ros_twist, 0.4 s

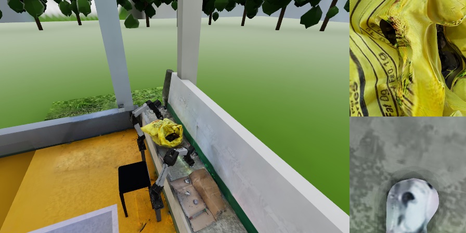R 430 -125 29, 27 8 -96, 23 -97 -2, 64. L 280 398 325, 49 -1 -87, -3 -100 -1, 95. Camera -127 -1185 1433, 28 78 -56, 94 -34 0

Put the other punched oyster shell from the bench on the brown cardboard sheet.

right_twist: {linear: {x: 0.019, y: 0.008, z: -0.063}, angular: {x: 0.00, y: 0.01, z: 0.00}}
right_gripper: {position: 0.064}
left_twist: {linear: {x: 0.000, y: 0.000, z: 0.000}, angular: {x: 0.00, y: 0.00, z: 0.00}}
left_gripper: {position: 0.095}
